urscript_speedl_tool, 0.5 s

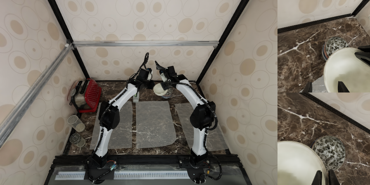R 219 682 637, -1 80 60, 88 -27 38, 8. L 104 662 625, 54 62 56, 83 -30 -47, 36. Camera 881, 0 77 63, 100 0 0

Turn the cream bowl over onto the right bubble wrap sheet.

speedl(in_tool([0.001, -0.001, 0.000, 0.00, 0.00, 0.00]), a=5) # right
rq_move(255) # right
speedl(in_tool([-0.036, -0.001, 0.079, -0.01, 0.00, 0.00]), a=5) # left
rq_move(159) # left
